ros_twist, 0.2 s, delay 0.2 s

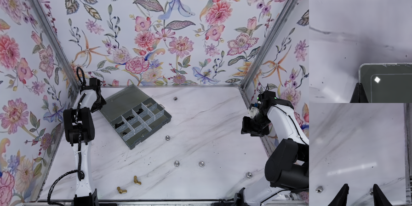R 303 -396 138, 13 0 -99, -26 -97 -3, 40. L 553 398 25, 31 25 -92, 64 -77 0, 2. Camera -124 40 870, 64 0 -76, -1 -100 -1

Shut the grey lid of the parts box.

right_twist: {linear: {x: 0.000, y: 0.000, z: 0.000}, angular: {x: 0.00, y: 0.00, z: 0.00}}
right_gripper: {position: 0.040}
left_twist: {linear: {x: -0.042, y: -0.028, z: 0.141}, angular: {x: 0.57, y: -0.68, z: 0.02}}
left_gripper: {position: 0.000}
